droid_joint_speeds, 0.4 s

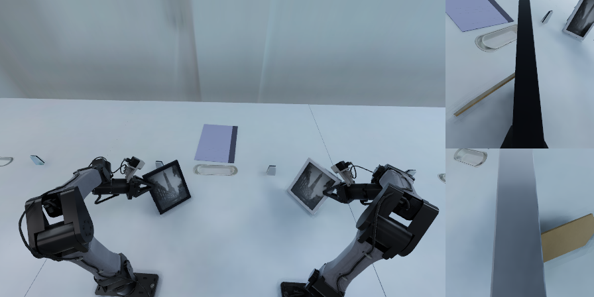R joints -39 109 82 -71 -45 -68, 332 -416 122, 37 63 -68, 53 -75 -40, 14. L joints 23 93 59 -53 62 58, 313 290 143, 37 -79 -49, -70 -58 42, 14. Camera -105 -30 828, 68 5 -73, 5 -100 -1

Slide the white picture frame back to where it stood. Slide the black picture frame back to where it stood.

[0.20, -0.17, -0.21, -0.24, 0.12, -0.47, 1.00, -0.42, 0.25, 0.29, -0.02, 0.00, -0.01, 1.00]
